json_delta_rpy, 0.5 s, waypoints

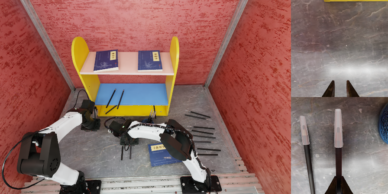R 229 59 40, 21 0 -98, 0 -100 0, 7. L 310 281 79, 23 0 -97, -1 -100 0, 19. Camera -125 -22 855, 66 -2 -75, -3 -100 0

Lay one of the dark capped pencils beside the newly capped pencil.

{"right": {"position": {"x": -0.7, "y": 2.1, "z": -25.1}, "rotation": {"roll": -1.0, "pitch": 0.3, "yaw": 0.0}, "grip": 0.00}, "left": {"position": {"x": 0.1, "y": 0.0, "z": 0.1}, "rotation": {"roll": 0.0, "pitch": -0.1, "yaw": 0.0}, "grip": 0.21}}
